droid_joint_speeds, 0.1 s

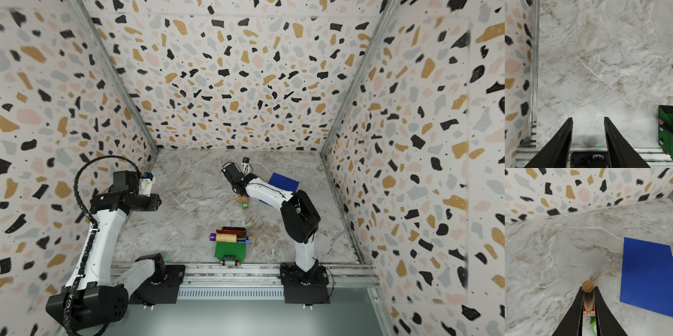R joints 45 110 86 -31 37 44, 412 -42 144, 75 -12 -65, -18 -98 -2, 14. L joints 11 58 60 -64 6 9, 233 334 198, 48 -1 -87, 1 -100 1, 43. Camera -133 -52 872, 64 -3 -76, 0 -100 4

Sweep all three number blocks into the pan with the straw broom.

[0.17, 0.01, 0.07, -0.42, 0.10, 0.52, 1.00, 0.00, 0.00, 0.00, 0.00, 0.00, 0.00, 0.53]
